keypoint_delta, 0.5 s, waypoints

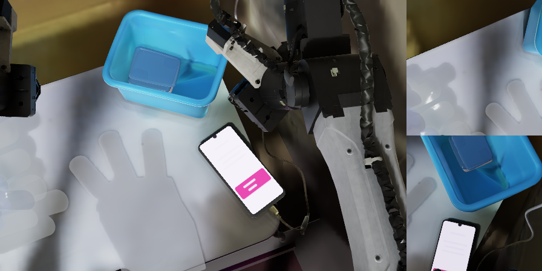R 67 659 326, -38 84 39, 64 -6 76, 45. L -247 659 323, 6 89 45, 100 -3 -5, 46. Camera 878, 1 93 36, 100 -1 0

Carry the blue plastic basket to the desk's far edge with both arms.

R473549529483492469437485484 L569539599515493496527494516
